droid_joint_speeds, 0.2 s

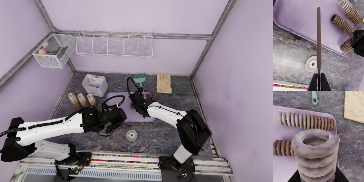R joints 43 95 61 -27 31 24, 341 -105 109, 65 -10 -76, 10 -97 21, 47. L joints -67 76 64 -53 -21 -97, 172 44 177, 46 -22 -86, 45 -78 44, 5. Camera -107 -62 824, 62 1 -79, 4 -100 1

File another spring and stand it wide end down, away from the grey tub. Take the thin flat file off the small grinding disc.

[0.02, -0.04, -0.23, 0.74, 0.40, 1.05, 0.99, 1.38, -0.39, -0.14, 0.77, 1.42, 0.39, 1.00]
